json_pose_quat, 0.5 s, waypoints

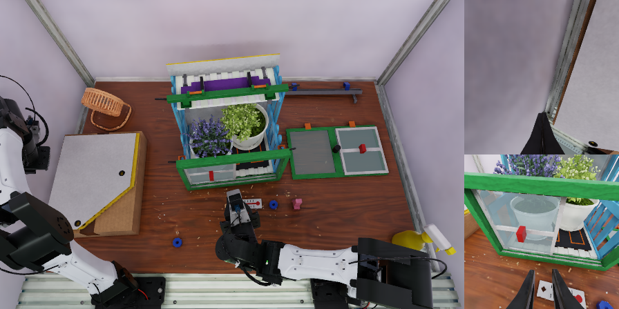R 225 9 120, 93 22 -31, 24 -97 4, 22. L 303 565 170, -7 43 -90, 12 -89 -43, 0. Camera 9 11 875, 42 0 -91, -2 -100 -1
{"right": {"position": [0.225, 0.009, 0.120], "rotation": [0.054, -0.801, -0.110, -0.586], "gripper": 0.022}, "left": {"position": [0.303, 0.565, 0.170], "rotation": [0.222, -0.973, -0.067, 0.018], "gripper": 0.000}}

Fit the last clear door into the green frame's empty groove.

{"right": {"position": [0.210, -0.070, 0.133], "rotation": [0.042, -0.860, -0.172, -0.478]}, "left": {"rotation": [0.222, -0.973, -0.068, 0.018]}}
